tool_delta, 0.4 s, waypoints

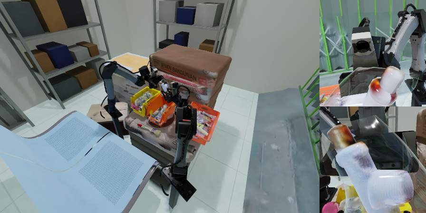R 41 561 816, -67 -12 73, 73 5 68, 51. L 9 523 845, 60 -14 -79, -79 4 -61, 83. Camera 841, 0 66 75, 100 0 0

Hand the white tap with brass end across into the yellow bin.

R500500500500500500460 L491493520503499499501
